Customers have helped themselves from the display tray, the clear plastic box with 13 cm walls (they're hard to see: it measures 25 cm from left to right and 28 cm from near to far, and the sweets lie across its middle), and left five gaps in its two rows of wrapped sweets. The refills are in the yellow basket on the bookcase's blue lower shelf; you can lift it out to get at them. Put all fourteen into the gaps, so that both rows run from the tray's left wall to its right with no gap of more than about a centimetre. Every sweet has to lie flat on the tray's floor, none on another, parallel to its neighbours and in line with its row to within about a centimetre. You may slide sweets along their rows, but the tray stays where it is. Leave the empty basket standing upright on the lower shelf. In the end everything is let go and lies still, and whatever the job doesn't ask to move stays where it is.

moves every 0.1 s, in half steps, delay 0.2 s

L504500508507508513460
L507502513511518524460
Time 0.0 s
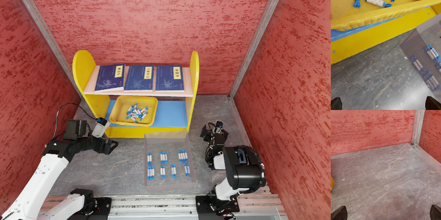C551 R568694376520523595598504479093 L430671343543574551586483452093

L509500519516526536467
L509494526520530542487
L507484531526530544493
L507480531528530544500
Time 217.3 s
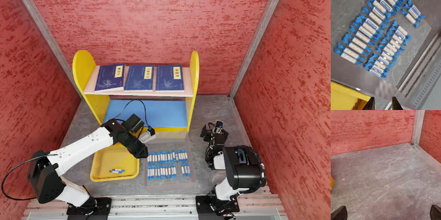C551 R568694376520523595598504479093 L472683328544590491559464428020

L427504477497550495500
L438506478495544494500
L433522479494544498500
L434534477492548498500
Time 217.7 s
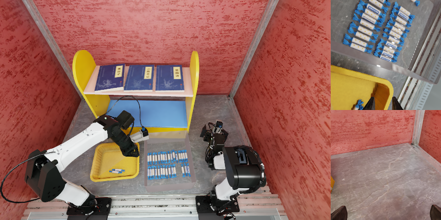C551 R568694376520523595598504479093 L461683329542589484544465417020

L440532477490542499500
L438534478492544500500
L433536479494548498500
L437532480494542500500
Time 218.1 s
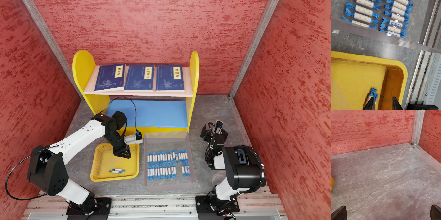C551 R568694376520523595598504479093 L452689329538589476527464411020

L431536480493542502500
L434532482493542502500
L435532480491540503500
L450520478491530503500
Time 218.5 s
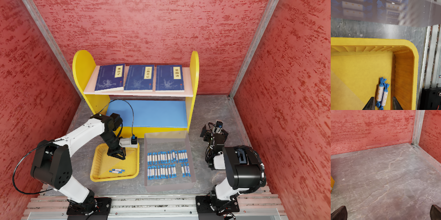C551 R568694376520523595598504479093 L443695330533589469509465407020

L463520476491524503500
L472518475491518501500
L474520477489512503500
L478520483491510501500
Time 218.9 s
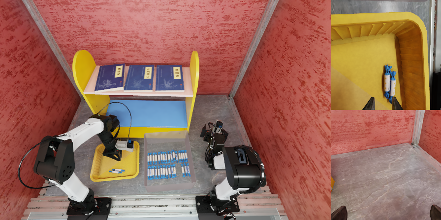C551 R568694376520523595598504479093 L436700330527590465496465406020

L481516488493506502500
L483514486493506502500
L483512486491504501500
L483512486491504501500
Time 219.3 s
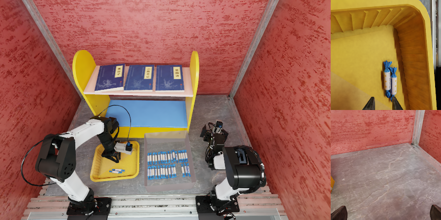C551 R568694376520523595598504479093 L434704329525589463491464407020

L485510487491504501500
L488504486491502501500
L492500485491500501500
L493498483491500501500
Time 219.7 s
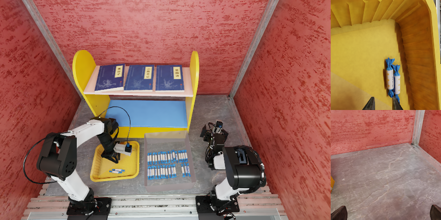C551 R568694376520523595598504479093 L433707329524589462488464407020

L493496481491498501500
L493496481491498503500
L493494483491498503500
L493494483491498501500
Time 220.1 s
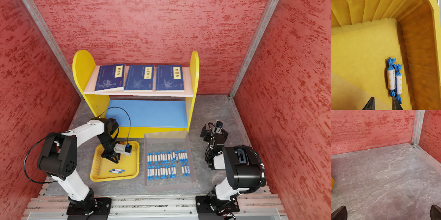C551 R568694376520523595598504479093 L432707329524590463487465407020

L495494484491498501500
L496494486491498501500
L499496489494500500500
L500498494
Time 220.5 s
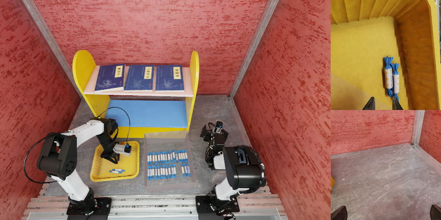C551 R568694376520523595598504479093 L432707328524589461488463408020

hold
hold
hold
hold
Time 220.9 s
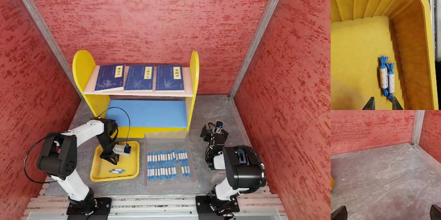C551 R568694376520523595598504479093 L431707327523588459488460409020

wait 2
L502518492
L503532482501498496500
L507542479
L509538490506496495500
L511532504510496495500
L512526508510496495500
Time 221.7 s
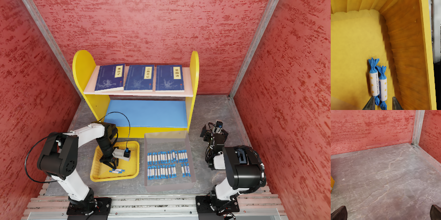C551 R568694376520523595598504479093 L430711322523586455489456411020

L512520510510496495500
L512518510508496496500
L510518507508498496500
L509520505507498498500
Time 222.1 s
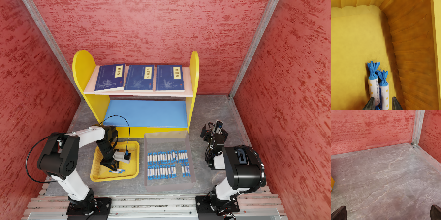C551 R568694376520523595598504479093 L431714321524587456489458410020

L508522502505498497500
L507520504505496497500
L508514507505496497500
L510508509505498497500
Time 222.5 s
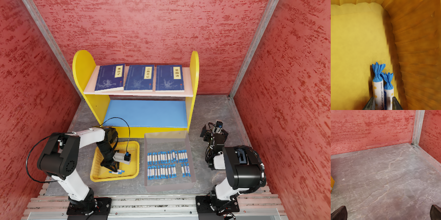C551 R568694376520523595598504479093 L431717320524587457489459410020

L510506509505498497500
L510506509505498497500
L510506509505496497500
L508506509505498497500
L508506509
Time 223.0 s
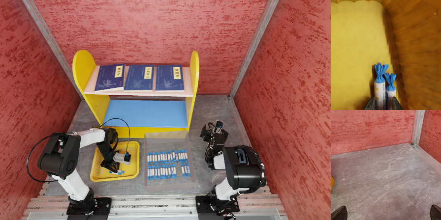C551 R568694376520523595598504479093 L431717320524587457489459410020

L505504510
L506504508
L503504509
L501504509
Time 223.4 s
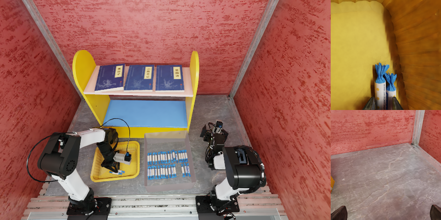C551 R568694376520523595598504479093 L431717320525587457490459410020

L500504508
L500504508
L500504508
L500504506
L500504506
L500504506
L500504506
L500504506
L500504506
L500504506504500499487
L500504506504500499487
L500504508504500501493
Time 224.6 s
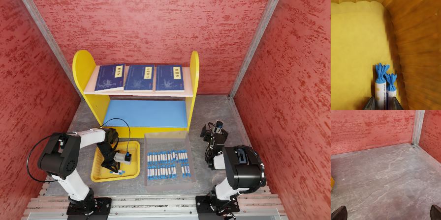C551 R568694376520523595598504479093 L432717320526587457490459410018

L494502494
L491498489494502505500
L491498489494502505500
L493496489496502505500
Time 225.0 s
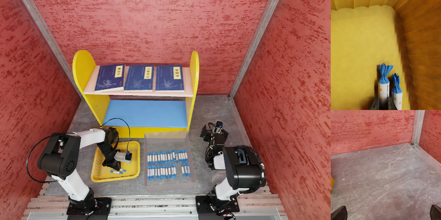C551 R568694376520523595598504479093 L433718323528588462489463408010

L492494491
L494476494508502502500
L493460496519500500500
L495446496521486500500
L502440501520470502500
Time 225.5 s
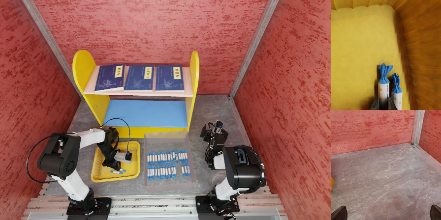C551 R568694376520523595598504479093 L432718322527589463489464407010

L506442502514456502500
L508448494509450505500
L511448491507446504500
L515448492507446504500
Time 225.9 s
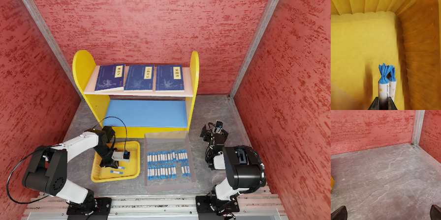C551 R568694376520523595598504479093 L432711323529593477500476403010

L517448493508444502500
L517450493507442504500
L515450492507440504500
L514450494508440502500
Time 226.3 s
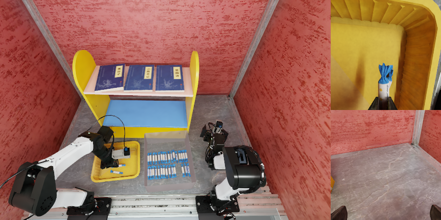C551 R568694376520523595598504479093 L434704323530595490523483404010

L512452495508440502500
L511452497508438502500
L513452500510438503500
L511448504511438504500
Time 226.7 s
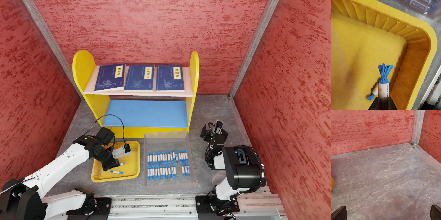C551 R568694376520523595598504479093 L437698321528596502547488412010

L512442508516438503500
L512434514518436502500
L514432517521436500500
L512432516519434500500
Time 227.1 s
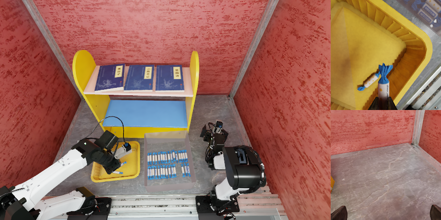C551 R568694376520523595598504479093 L439694319521597511567494426010

L506446514516448497500
L500460515512464495500
L496472513510476495500
L498474512508486494500
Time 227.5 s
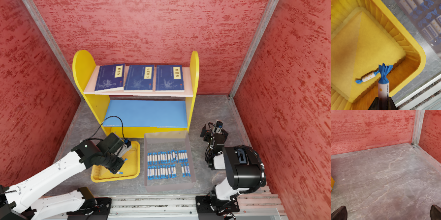C551 R568694376520523595598504479093 L442688319514597520582500442010

L503474511509490492500
L503472511509494492500
L505474510509496492500
L504480508508498494500
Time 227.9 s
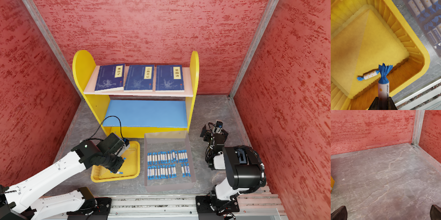C551 R568694376520523595598504479093 L441687320512597522585501448010

L501490504
hold
hold
hold
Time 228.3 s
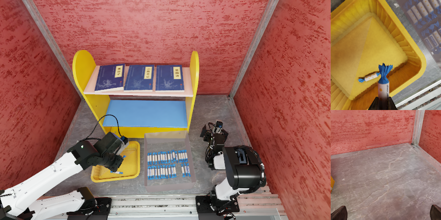C551 R568694376520523595598504479093 L441685321515596526586500449010

L529490501499496497500
L558480501497490495500
L581472502497484495500
L565482501497482495500
L560492502495478496500
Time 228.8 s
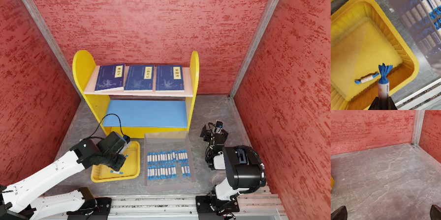C551 R568694376520523595598504479093 L447682321516595526587499450010

L563496501495476496500
L579494504495474494500
L565498501497480495500
L564500503497478495500
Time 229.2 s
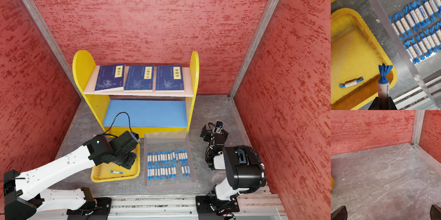C551 R568694376520523595598504479093 L458679321516595525590496457010

L572502504497476495500
L589504505497476495500
L568508502499480496500
L566516504499478496500
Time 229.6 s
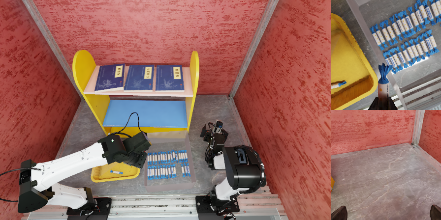C551 R568694376520523595598504479093 L470678321516595525593493465010

L568518504500478494500
L586522506498476493500
L570522505497480495500
L566532504498480493500
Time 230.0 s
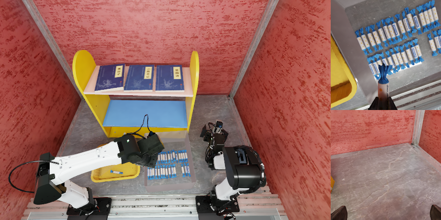C551 R568694376520523595598504479093 L482680321516595526596491474010

L564540503500478494500
L575550502498478493500
L564542503499482496500
L560550504500482494500
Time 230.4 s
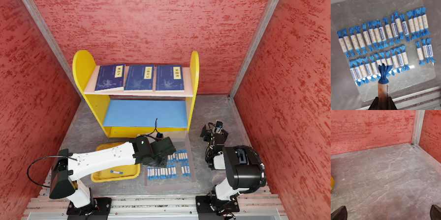C551 R568694376520523595598504479093 L492684321516595526598488483010

L558554503500480494500
L566564504500478492500
L556558503499484496500
L554560502500484494500
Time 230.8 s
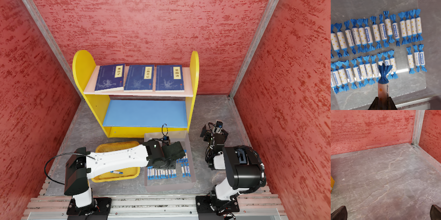C551 R568694376520523595598504479093 L501692321516595526599485492010

L556558503498482493500
L560562504499480491500
L552560502500484494500
L535558501501488496500
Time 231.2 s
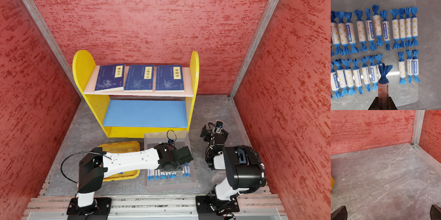C551 R568694376520523595598504479093 L510700321517595527598482500010

L523550501501492498500
L518546502501494498500
L513544500
L507544498
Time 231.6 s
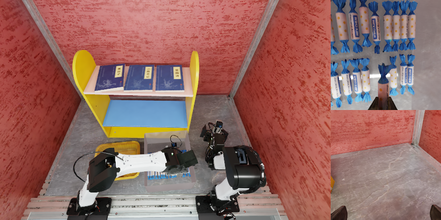C551 R568694376520523595598504479093 L515708322518595527598480506010

L503544497
L499544496
L495548494500498506500
L494550494500498508500
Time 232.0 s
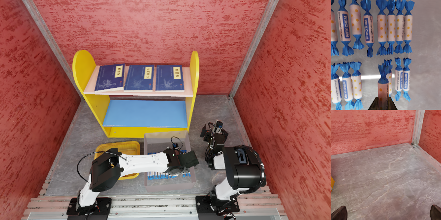C551 R568694376520523595598504479093 L517710322520594528597477508010

L490548493500498508500
L487542494500500508500
L487536494500500508500
L487534494500500508500
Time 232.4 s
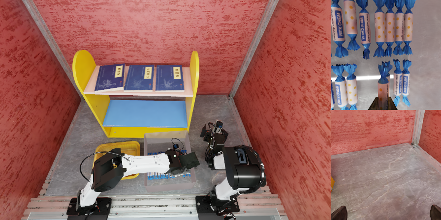C551 R568694376520523595598504479093 L519712322520594528597477509010

L485534493500500508500
L485534493500502508500
L485530493500502508500
L491520495498502506500
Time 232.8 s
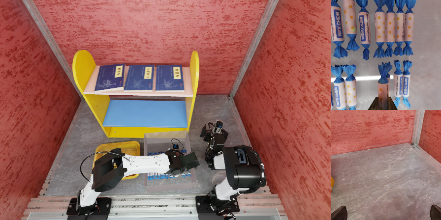C551 R568694376520523595598504479093 L518714322520594528597477509010

L498506499
hold
hold
hold
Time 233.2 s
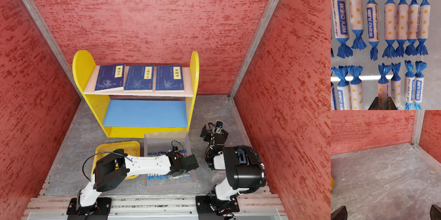C551 R568694376520523595598504479093 L517717321517595528598480509010

L502492501501500498510
L502488501501500498510
L502470501502500494507
L504452501503500490500
L491424501505516491500
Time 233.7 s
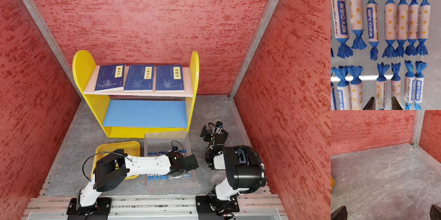C551 R568694376520523595598504479093 L517717321517595528598480509019

L479396500506532494500
L456378501508546496500
L438380497507554498500
L419396498506558502500
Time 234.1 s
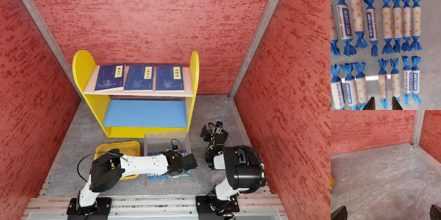C551 R568694376520523595598504479093 L515711321520594528598479500019

L411410495505560506500
L414416492505562506500
L416416488505564506500
L414424486505562504500
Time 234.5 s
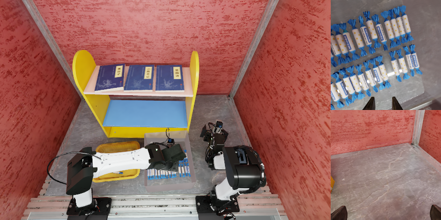C551 R568694376520523595598504479093 L504696322526593526595480476019

L414432486505562504500
L431452485503550503500
L431462485503550503500
L426468483503552503500
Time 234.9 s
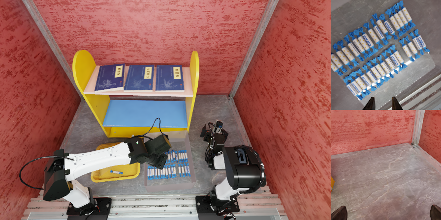C551 R568694376520523595598504479093 L491685323530593522586484451019

L436474484501542503500
L431472485502544501500
L428478484504548499500
L432486483502542501500
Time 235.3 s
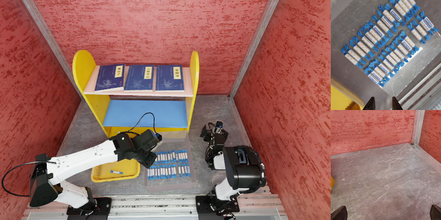C551 R568694376520523595598504479093 L481682323531594518575488435019

L428490484503546499500
L429494484503552499500
L438498485503544499500
L437504480503548499500
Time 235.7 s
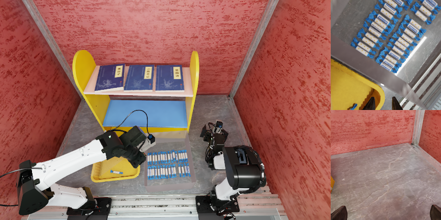C551 R568694376520523595598504479093 L469681323531594514562491422019

L437512480503552497500
L445512481501546496500
L445518481503548497500
L447524481506552495500
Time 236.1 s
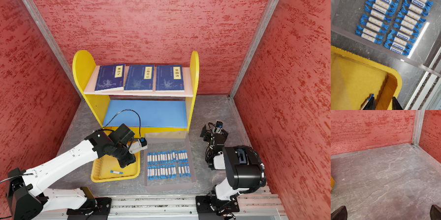C551 R568694376520523595598504479093 L457684323530595509547493412019

L453522481504546493500
L450526485504548493500
L452528485504552493500
L459526485504546493500
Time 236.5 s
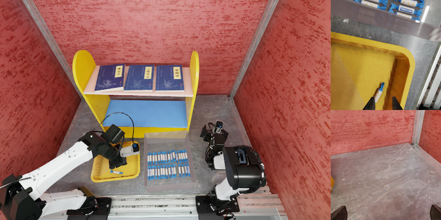C551 R568694376520523595598504479093 L447690322529596504530495405019

L459526485504548493500
L462524486507548492500
L462524488507544492500
L479514487505536491500
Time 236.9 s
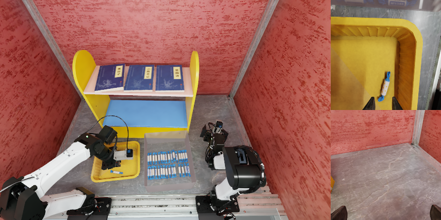C551 R568694376520523595598504479093 L438696321527596500512496401019

L492512491505530489500
L498514493504522489500
L498520493502518488500
L502518494501514490500
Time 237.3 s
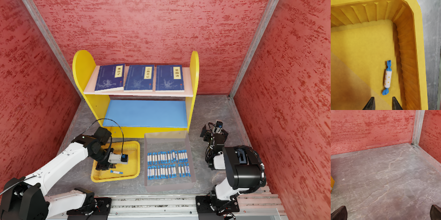C551 R568694376520523595598504479093 L432700321526597497497498400019

L506514495501512490500
L506512495501510490500
L504512495499508489500
L504512495499506489500
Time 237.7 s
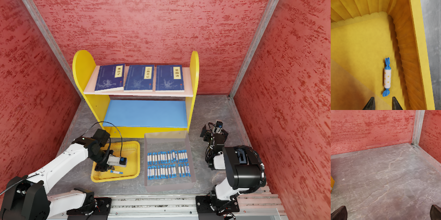C551 R568694376520523595598504479093 L430704320526597497490499400019

L506510495499506489500
L508504494499504489500
L510500495499502489500
L513498493497502491500
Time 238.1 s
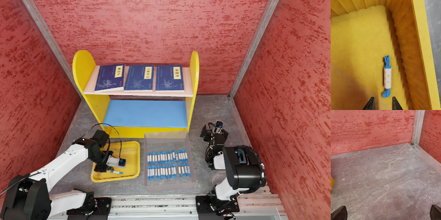C551 R568694376520523595598504479093 L429706320526597497487500401019

L511496493497500491500
L511496493497500491500
L511494493497500491500
L511496493497500491500
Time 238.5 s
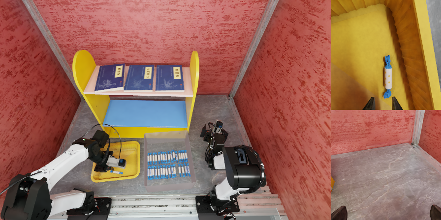C551 R568694376520523595598504479093 L429707321526596497487500401019

L508496494498500493500
L504498493
L502498494
hold
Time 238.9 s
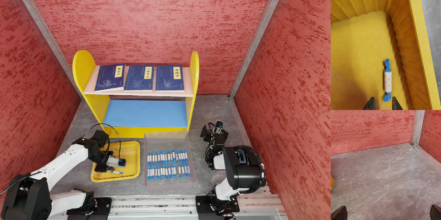C551 R568694376520523595598504479093 L430706320530595496487500401019

hold
hold
hold
hold
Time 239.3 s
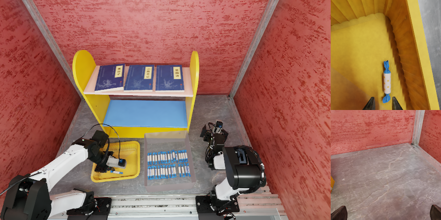C551 R568694376520523595598504479093 L430706320531595496487500401019

hold
L499520497
L497538495
L499546496
